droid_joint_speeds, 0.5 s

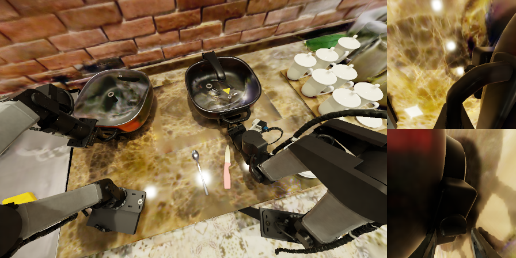R joints 37 115 24 69 15 78, 350 -100 33, 87 33 -37, -21 -42 -88, 45. L joints 29 75 53 -65 1 -63, 190 411 109, 6 1 -100, 100 4 6, 13. Camera 57 -1 567, 43 11 -90, 14 -99 -6

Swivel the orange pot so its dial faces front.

[-0.01, 0.00, 0.01, -0.02, 0.00, -0.02, 0.52, 0.06, 0.08, 0.04, 0.00, -0.01, 0.34, 1.00]
